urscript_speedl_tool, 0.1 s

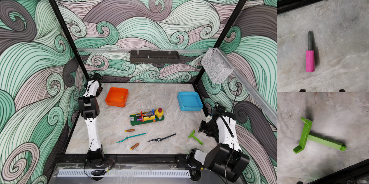R 447 762 283, 0 100 0, 87 0 -49, 50. L -380 806 646, -36 91 18, 33 -6 94, 38. Camera 887, 0 76 65, 100 -1 0

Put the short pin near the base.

speedl(in_tool([0.000, 0.000, 0.000, 0.00, 0.00, 0.00]), a=5) # right
rq_move(120) # right
speedl(in_tool([-0.001, -0.006, 0.009, 0.03, 0.02, 0.00]), a=5) # left
rq_move(152) # left
